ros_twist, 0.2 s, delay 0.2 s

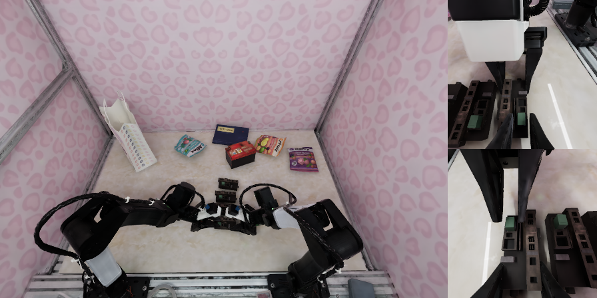R 216 -93 17, 6 78 -62, 100 -8 -1, 41. L 209 -29 49, -9 -85 -52, -99 11 0, 22. Camera -121 -61 880, 65 0 -76, -1 -100 -1

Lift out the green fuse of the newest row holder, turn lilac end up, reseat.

right_twist: {linear: {x: -0.002, y: 0.002, z: 0.000}, angular: {x: 0.00, y: 0.00, z: 0.00}}
right_gripper: {position: 0.000}
left_twist: {linear: {x: 0.003, y: -0.011, z: 0.001}, angular: {x: 0.01, y: 0.01, z: -0.01}}
left_gripper: {position: 0.012}
